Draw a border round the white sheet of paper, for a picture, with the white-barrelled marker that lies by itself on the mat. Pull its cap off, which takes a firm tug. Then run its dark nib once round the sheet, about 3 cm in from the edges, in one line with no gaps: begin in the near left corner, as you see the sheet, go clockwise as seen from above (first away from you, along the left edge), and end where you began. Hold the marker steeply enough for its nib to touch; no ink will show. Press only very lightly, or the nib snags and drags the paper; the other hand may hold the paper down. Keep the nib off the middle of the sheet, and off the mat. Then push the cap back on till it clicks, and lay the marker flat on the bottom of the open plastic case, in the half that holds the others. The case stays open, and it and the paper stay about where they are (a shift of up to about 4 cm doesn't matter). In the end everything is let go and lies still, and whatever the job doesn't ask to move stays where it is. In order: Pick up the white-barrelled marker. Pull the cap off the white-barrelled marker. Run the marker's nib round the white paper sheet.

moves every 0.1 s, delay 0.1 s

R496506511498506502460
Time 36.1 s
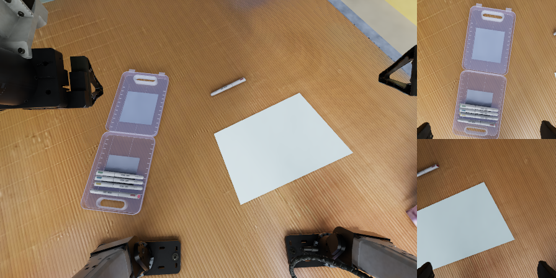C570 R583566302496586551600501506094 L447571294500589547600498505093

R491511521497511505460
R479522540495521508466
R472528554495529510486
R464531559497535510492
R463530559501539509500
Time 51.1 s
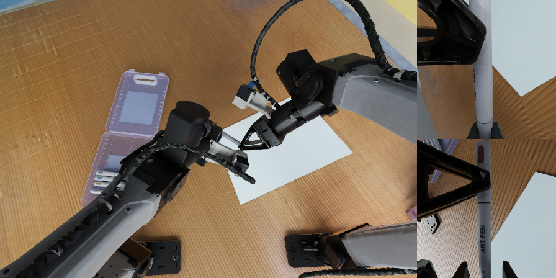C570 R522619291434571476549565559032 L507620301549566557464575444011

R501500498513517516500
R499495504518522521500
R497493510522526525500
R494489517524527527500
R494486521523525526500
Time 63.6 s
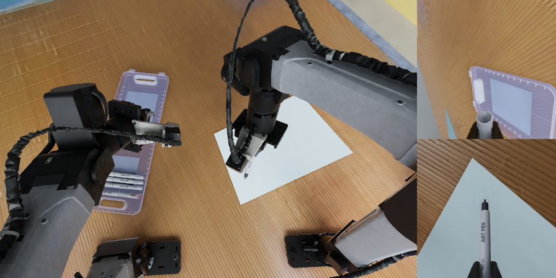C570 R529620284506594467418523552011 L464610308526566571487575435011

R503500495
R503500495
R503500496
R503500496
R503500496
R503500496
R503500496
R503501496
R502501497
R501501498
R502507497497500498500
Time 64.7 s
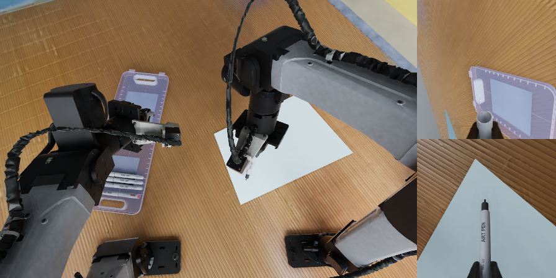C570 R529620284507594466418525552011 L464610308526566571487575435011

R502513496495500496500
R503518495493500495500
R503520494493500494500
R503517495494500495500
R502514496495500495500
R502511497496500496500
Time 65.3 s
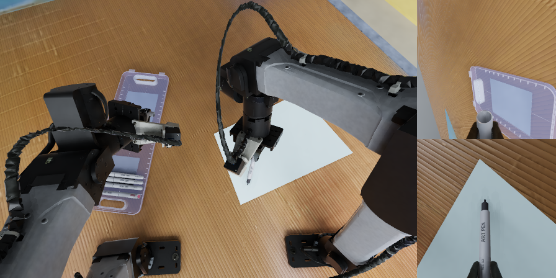C570 R530626282512590458420534549011 L464610308526566571487575435011

R502509497497501497500
R501507498498501498500
R501506499
R501505499
R500505499
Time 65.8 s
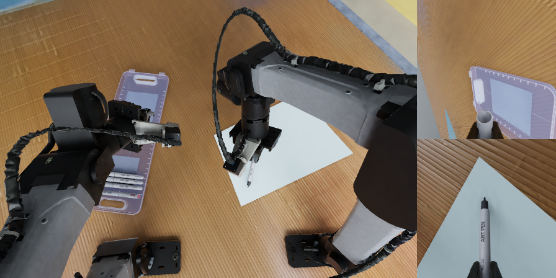C570 R531627282514589456420536548012 L464610308526566571487575435011

R500504499
R500504499
R500504499
R500504499
R503507510503502496500
R505511522506503494500
R501507526507502495500
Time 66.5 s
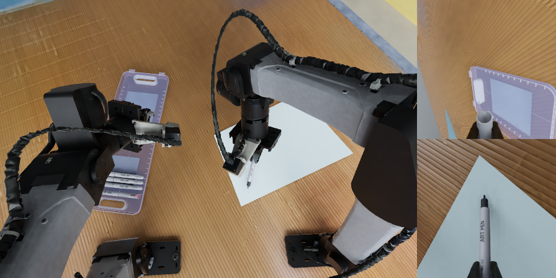C570 R531629282516588456421539548011 L464610308526566571487575435011

R495499528509501497500
R492495530510501501500
R492494529509501502500
R493497527507502503500
R495499527507504503500
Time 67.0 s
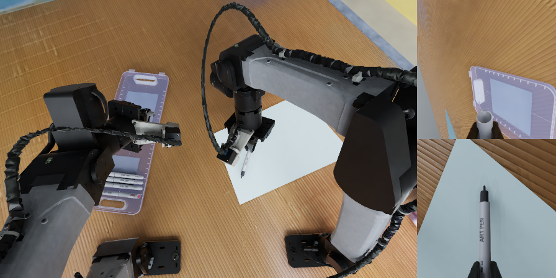C570 R529629290518591462422537551011 L464610308526566571487575435011

R495499527506505505500
R494499529507505506500
R493499531508505507500
R492498531509505507500
R491498532510505508500
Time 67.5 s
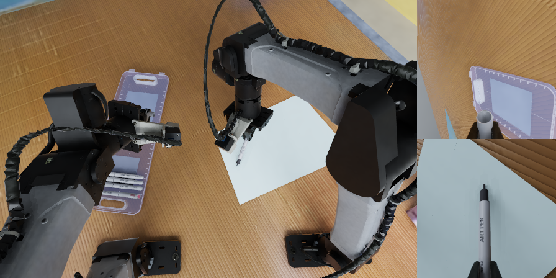C570 R528629299514593466424532556011 L464610308526566571487575435011

R491498533511505509500
R491498534511505509500
R491498535511505510500
R490498536511505510500
R490499535511505510500
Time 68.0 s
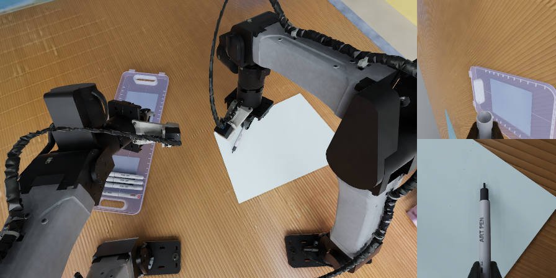C570 R527629307507596474425522563011 L464610308526566571487575435011

R493498533510506509500
R496498531510506508500
R510498527507508504500
R523498522503509500500
R531498522502511499500
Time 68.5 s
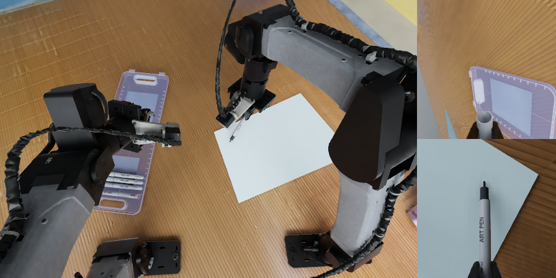C570 R528629314500598479429515569011 L464610308526566571487575435011

R534498520502511497500
R535497517502511496500
R534496516502511496500
R535496516502511496500
R536497516502511496500
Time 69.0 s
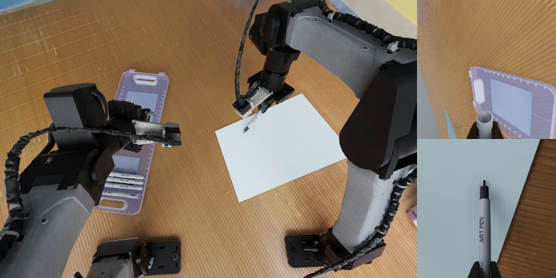C570 R541629320500598479440517578011 L464610308526566571487575435011

R535497515502510496500
R534496514503509496500
R534496515503508497500
R534496515504508497500
R535496515504508497500
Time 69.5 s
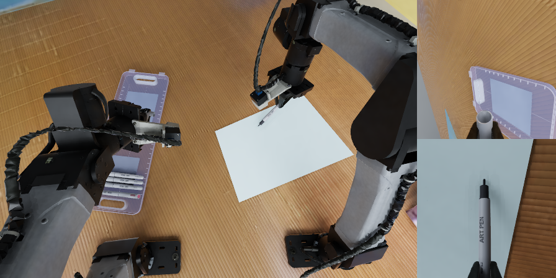C570 R554629325501598479451519585011 L464610308526566571487575435011

R535496515504508497500
R535496515505509496500
R535496514505510496500
R535496512504513496500
R536496512504515496500
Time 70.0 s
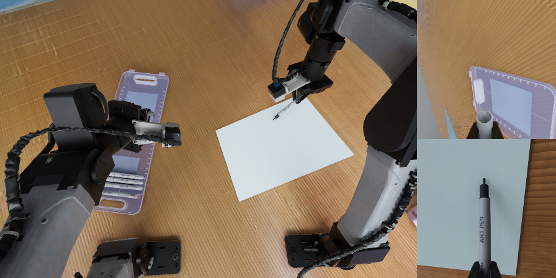C570 R567629328502598480463519591011 L464610308526566571487575435011

R537496510504520495500
R537496507503523495500
R537496504502528495500
R536496502502532494500
R534496498501538494500
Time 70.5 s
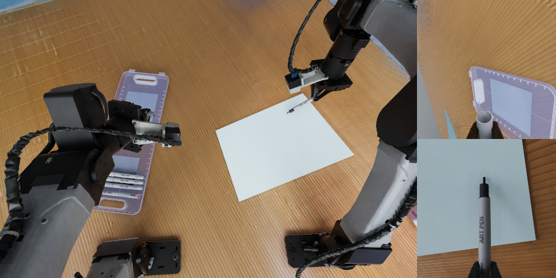C570 R581629330501598481490519598011 L464610308526566571487575435011

R532496495500542494500
R530495494499546493500
R528495493498548493500
R515498500501527495500
R503502506504505498500
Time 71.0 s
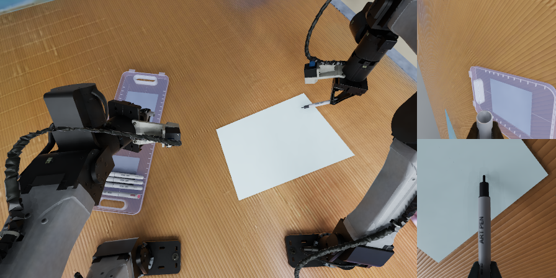C570 R593628327499597477540521589011 L464610308526566571487575435011

R498502508504496499500
R497501509504495499500
R498499509505497500500
R500499509505497500500
R501499508505498500500
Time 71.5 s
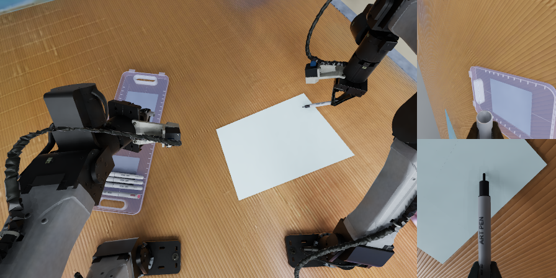C570 R593629327499597477543521588011 L464610308526566571487575435011

R501499508505498500500
R501499508505498500500
R501498508505498500500
R501498508505498500500
R501498508505498500500
R502496501505515488500
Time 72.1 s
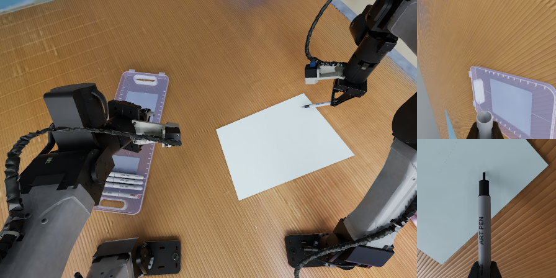C570 R593629327499597477542522588011 L464610308526566571487575435011

R502494493505531477500
R502492485506536475500
R503486484508535476500
R508483482510533481500
R511485480509531485500
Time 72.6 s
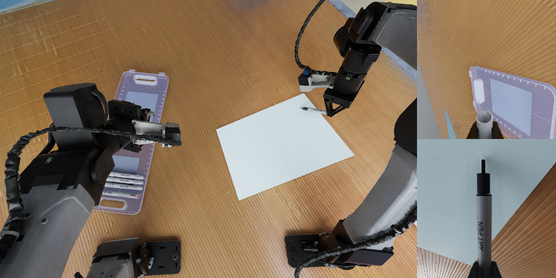C570 R591631318512595471569514571011 L464610308526566571487575435011

R508487480509529490500
R506489479508527493500
R505490478508527495500
R504491477507527496500
R502492476506529498500
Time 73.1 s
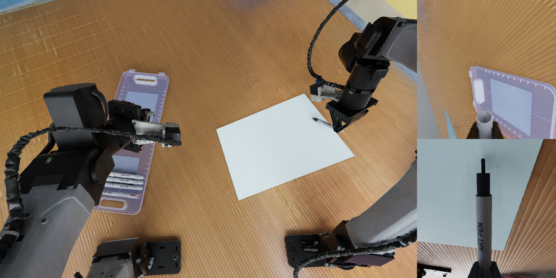C570 R593630305512593465589505545011 L464610308526566571487575435011

R500493476506530499500
R498493476506534500500
R496493476505537500500
R493493478504542499500
R490493479503546499500
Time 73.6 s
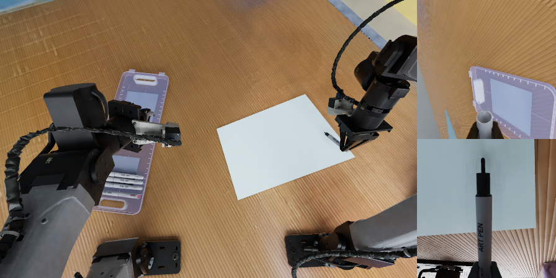C570 R594630290499592460600504507011 L464610308526566571487575435011

R487493483502549498500
R485493485500552498500
R470493496500549498500
R455493504500545498500
R447493511500540499500
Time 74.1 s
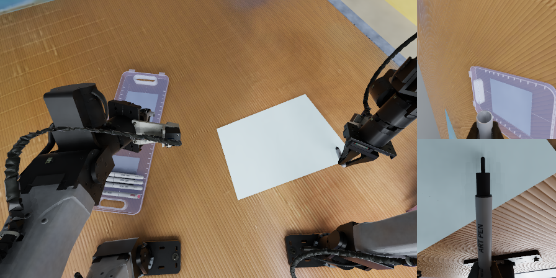C570 R588630281479590461587499451011 L464610308526566571487575435011

R445494515501538500500
R451494516502537502500
R454494516503535503500
R457493515503531504500
R458493514503528504500
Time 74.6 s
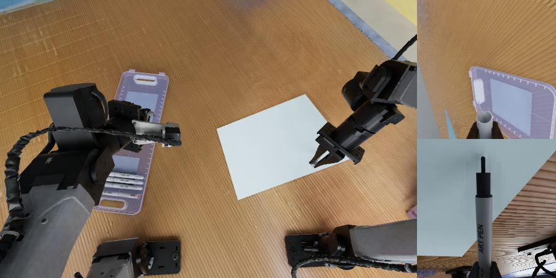C570 R569629280466588466562493422011 L464610308526566571487575435011

R460493513503524505500
R461493512504521505500
R462492511504517506500
R463492509504515506500
R463492508505512506500
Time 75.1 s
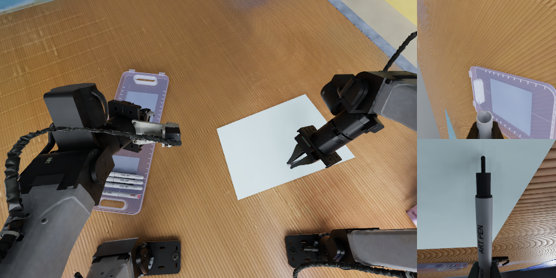C570 R554629279457585471543491410011 L464610308526566571487575435011

R464492506505510506500
R463492505505508507500
R463492505505508507500
R463492504506506507500
R463491504506505508500
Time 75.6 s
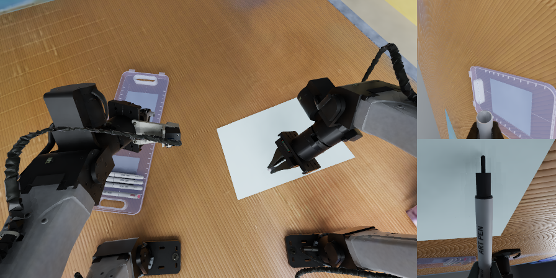C570 R541629276453584472537490408011 L464610308526566571487575435011

R462490503506504508500
R462490503506504509500
R462490502507503509500
R462489502507503510500
R461488501507502511500
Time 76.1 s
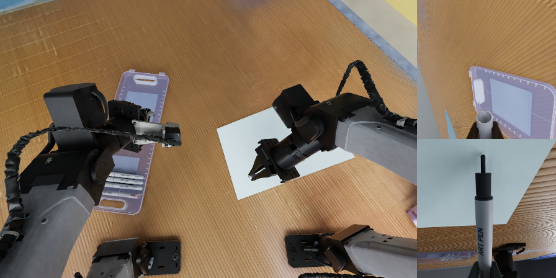C570 R529629271450582472537491408011 L464610308526566571487575435011

R460487501507501511500
R460487500508500512500
R460486499509499513500
R461486497509498514500
R461485497509497515500
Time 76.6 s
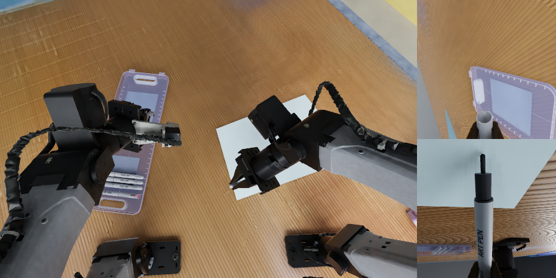C570 R517629266446580472541495409011 L464610308526566571487575435011

R477494496507501510500
R493503496505505505500
R499501501504505503500
R498498505504504503500
R495495508505503503500
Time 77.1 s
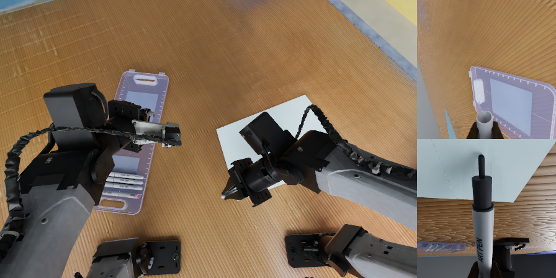C570 R513631261443578473541497409011 L464610308526566571487575435011

R495494508505502503500
R495494508505501503500
R495493508506501504500
R495493508506501504500
R495493508506501504500
R494493508506500504500
R494492509506500504500
R494492509506500504500
R494492509506500504500
R494492509506500505500
R494492509507500505500
R494492508506500504500
R494492508506500504500
R494492508506500504500
R494492508506500504500
R494492508506500504500
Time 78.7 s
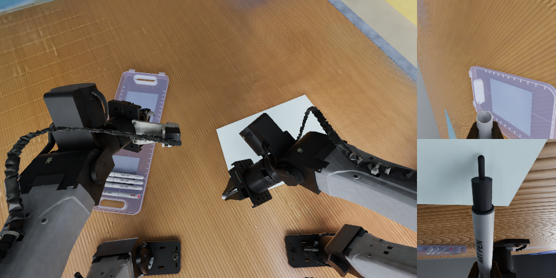C570 R514632260444578473539496408011 L464610308526566571487575435011

R495493508505500504500
R496495506504500503500
R497497504
R498498503
R499498502
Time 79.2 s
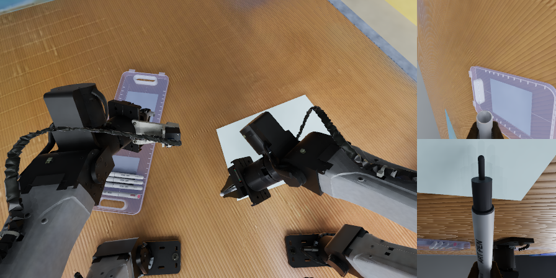C570 R512630262442578476539501408011 L464610308526566571487575435011

R499498501
R499498501
R501487504504496501505 L500500500500500500506
R504477508507492501500
R512472513515480501500
R521474515521469502500
R530485512524460501500 L508502501501502501500
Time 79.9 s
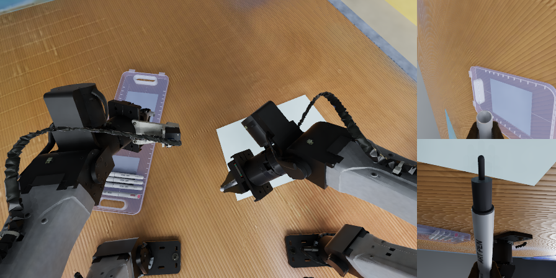C570 R513624266442579478547511413010 L464610308526566571487575435012

R534494506524455500500 L516503503502504503500
R535500502522451501500 L530506503505508505500
R534502501521449502500 L541510503507510506500
R532502501519448505500 L544512500508510506500
R530501500519447507500 L543512499509509505500
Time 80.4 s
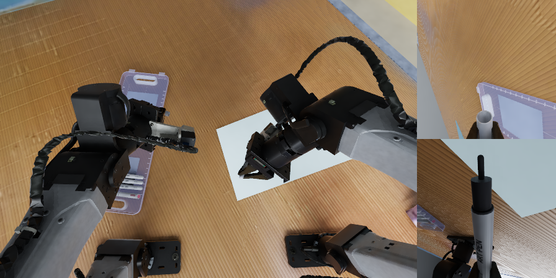C570 R523620273450583476581535453010 L475611309532564570476577441012

R529501499517446509500 L541508497510508505500
R528500499516446511500 L541506496512507504500
R526500499514446514500 L541504492512507503500
R524500499513447516500 L540503490512507502500
R521500499512447519500 L533501490511505500500
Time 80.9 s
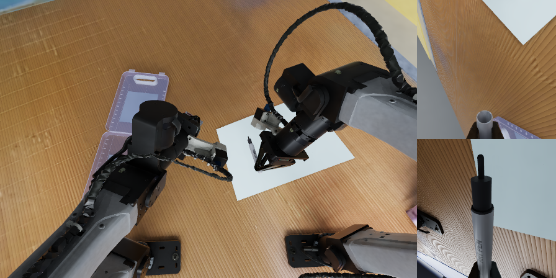C570 R532620277458584467586549515010 L495615305541558570462581455012

R518499499511448521500 L528499491511504499500
R511500501508453521500 L519499493509502499500
R506501502506458520500 L513499495507500499500
R497502502503469516500 L506499498505499499500
R492503502500478512500 L501500500503498499500
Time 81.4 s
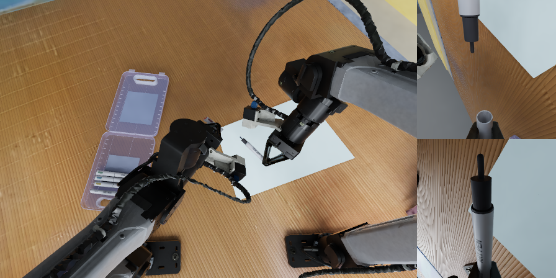C570 R536622281461581456551559563010 L506615301547552572459585466012

R493501499498487508500 L498502500
R495499496496492505500 L498504499
R497497493495496504500 L498505499
R498496493495498503500 L498505498
R498497493494499502500 L498505498
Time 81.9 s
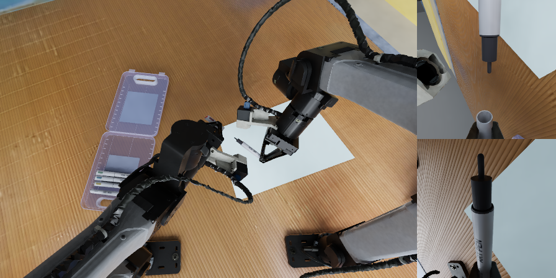C570 R534623283462580454538559572010 L507614302547550573459586468012

R498497493494499502500 L498505498
R498497493494499502500 L498505498
R498497493494499502500 L498505498
R498497493494500502500 L498505498
R498497493494500502500 L498505498
R498497493494500502500 L499504498
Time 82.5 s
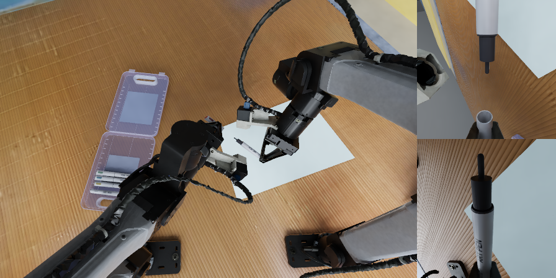C570 R534623283462580454537559572010 L506614302546550573459585467012

R498497493494500502500
R498497493494500502500
R498497493494500502500
R498497494494500502500
R498497496495500501500
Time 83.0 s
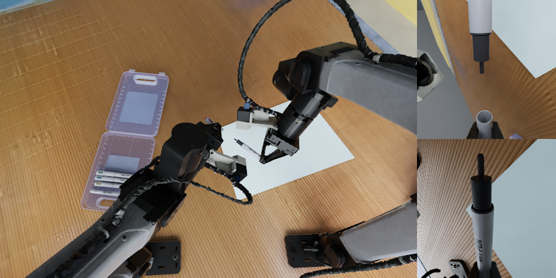C570 R534623282462579452537560571010 L506615302546550574460585467012

R498498498497500501500
R498498499
R498498498
R498498499
R495498501
R492497503
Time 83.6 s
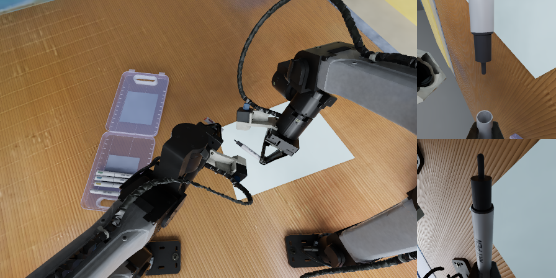C570 R534623281462578450536562569010 L506615301546550574460586467012

R489497505500501500500
R487497506
R489497506499503499500
R490498506499503499500
R491498505
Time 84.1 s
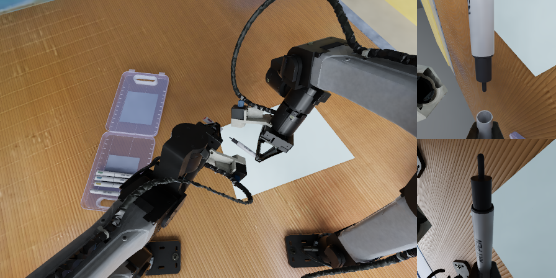C570 R531622283463579450537561570010 L506615302545550574460585467012

R493498502 L502500499
R495499501
R496500500
R496500500
R496500500
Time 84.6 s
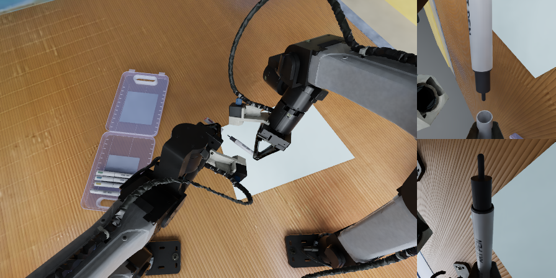C570 R530621284463579451538561570010 L506615301546550574460585467012

R496500500
R496500500
R497500501
R498500501
hold
hold
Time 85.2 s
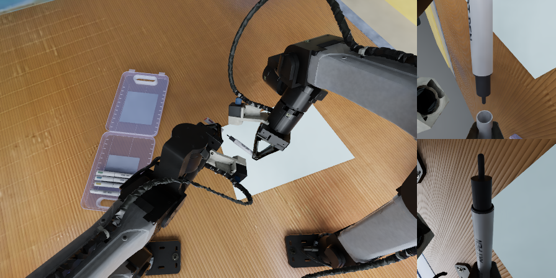C570 R530621284462578451538562569010 L506615301546550574460585467012

hold
R496499502
R493499504
R490498507
R489498508
R489497508
R489497507
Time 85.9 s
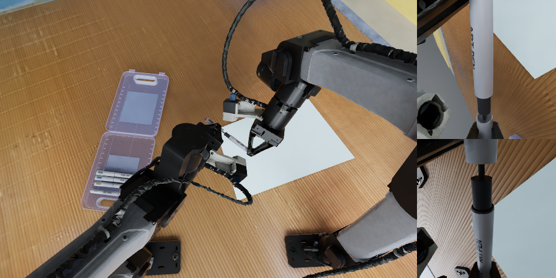C570 R526621286462579451538561569010 L506615301546550574460585467012

R489498507
R489498508
R486497511503501505500 L507502494498505499500
R482496515506501509500 L514505487496509498500
R476493521510502514500 L522508479494514497500
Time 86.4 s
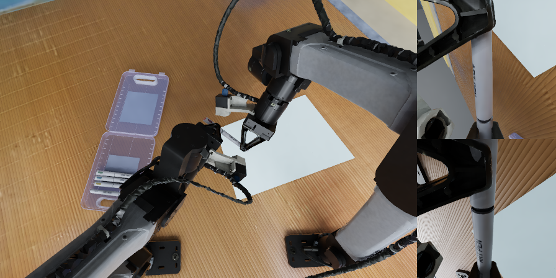C570 R523620289462579451538561569010 L506616302545550574459585467012

R468490529514503519500 L529511470491520496500
R461486534516503523500 L534514463489523495500
R455483539519503526500 L540516456487527495500
R456483539519503526500 L539516457487527495500
R457483539519502526500 L538515458487526495500
R472490525512502516500 L524510474492517497500
R488497511505501507500 L511504490497507499500
R494498505502500503500 L505501496499503499500
R501499499499500500500 L499498501501499500500
L500498501
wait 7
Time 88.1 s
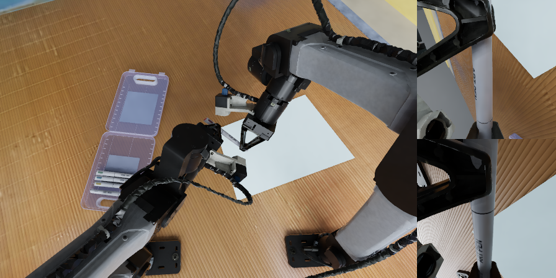C570 R522620289462578451538562569010 L506616301545550574459585467012

hold
hold
R499500500500500500515
R499500500500500500515
R500500500500500500509
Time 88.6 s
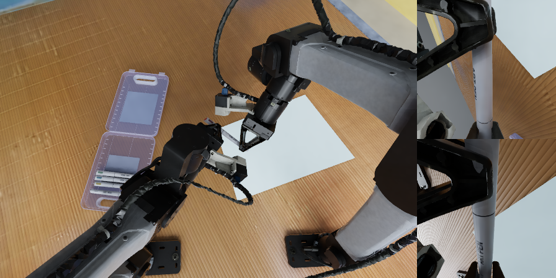C570 R522620289461578451537562569019 L507615301545550574459585468012

R502501500
R503502500 L498500501
R503502500
R514503497501500497516
R524503493502501497516
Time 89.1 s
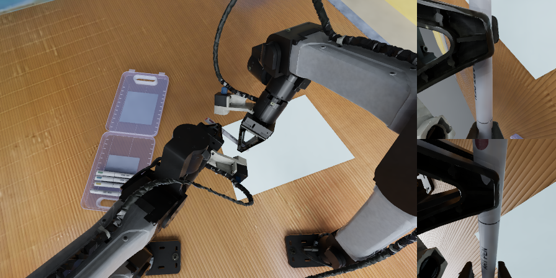C570 R521619289460577451537563569027 L507615301546550574459585468012

R541494499508508494509 L489497509497498501500
R555483508514514491500 L478493517495496502500
R556468524522519488500 L455495527486489505500
R553463532524522485500 L439501530478484508500
R548461533521524484500 L427515520469480510500
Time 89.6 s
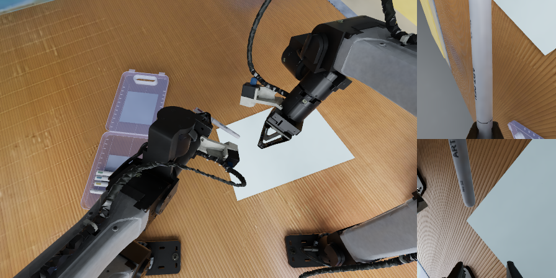C570 R535613292455583466549555568039 L497611309538552576463584460012

R545459536521526483500 L422529506461478509500
R541460531518525485500 L422538486456478507500
R538463525516525487500 L423538473455477504500
R531471517512520489500 L428534460455476501500
R526478511509517490500 L433531452455475499500
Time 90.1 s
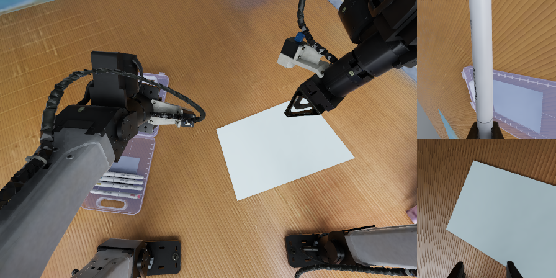C570 R547597305459591498571533561039 L464614316509580559480560422012

R520486507506512492500 L439530443455474496500
R516492504505509493500 L442530437455473495500
R514494502504506493500 L454532435458476494500
R513495502504505494500 L465533437462480494500
R512494502504505494500 L483531448472487495500
